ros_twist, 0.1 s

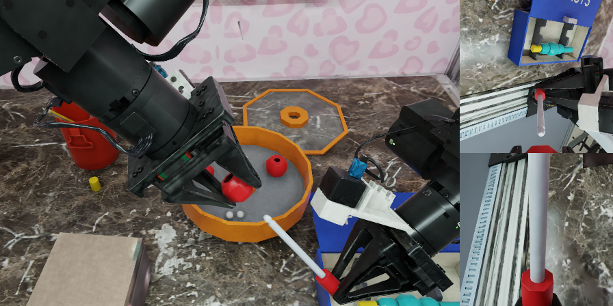R 139 -115 146, -31 75 -59, 91 6 -40, 15. L 186 -1 264, -4 -62 -78, 20 -77 61, 26. Camera -56 19 543, 71 -4 -70, -6 -100 0

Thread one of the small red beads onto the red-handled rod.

right_twist: {linear: {x: 0.000, y: 0.000, z: 0.000}, angular: {x: 0.00, y: 0.00, z: 0.00}}
right_gripper: {position: 0.000}
left_twist: {linear: {x: 0.000, y: 0.000, z: 0.000}, angular: {x: 0.00, y: 0.00, z: 0.00}}
left_gripper: {position: 0.015}
